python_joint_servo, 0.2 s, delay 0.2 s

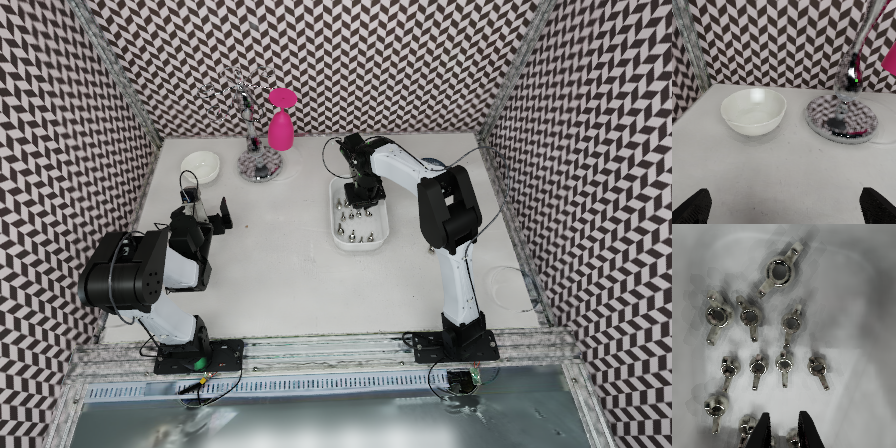R joints 27 123 99 -60 1 17, 386 -106 65, 9 4 -100, 19 -98 -2, 19. L joints 0 91 13 68 -3 -2, 372 317 122, 98 6 -19, 7 -100 3, 91. Camera -184 -2 891, 53 -3 -85, -4 -100 1
right.servo_j([0.479, 2.144, 1.721, -1.039, 0.015, 0.289])
right.gripper.move(0.019)
left.servo_j([0.000, 1.587, 0.230, 1.184, -0.060, -0.032])
left.gripper.move(0.091)

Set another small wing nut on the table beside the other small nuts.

right.servo_j([0.484, 2.165, 1.689, -0.994, 0.030, 0.284])
